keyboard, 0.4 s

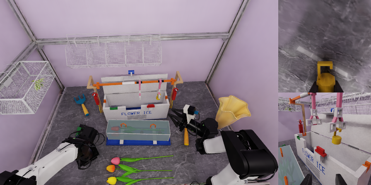R 166 622 415, -81 -9 58, 58 0 81, 35. L -262 790 243, -8 99 12, 82 -1 58, 21. Camera 809, -1 74 67, 100 1 0

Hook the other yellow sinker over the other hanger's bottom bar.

L> a1 r38 w8 i3 e2 x21
